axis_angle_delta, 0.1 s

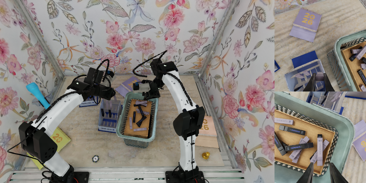R 369 -100 228, 0 48 -88, 98 17 9, 28. L 394 82 234, 48 -44 -76, -51 -84 17, 13. Camera -123 -61 884, 63 0 -78, 0 -100 -1

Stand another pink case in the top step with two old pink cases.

right position: 0.1 -0.2 -1.9; rotation: -0.41 0.85 0.32 3.1; gripper: 2.8
left position: 0.5 4.6 -1.2; rotation: 0.48 0.02 0.88 25.0; gripper: 0.8
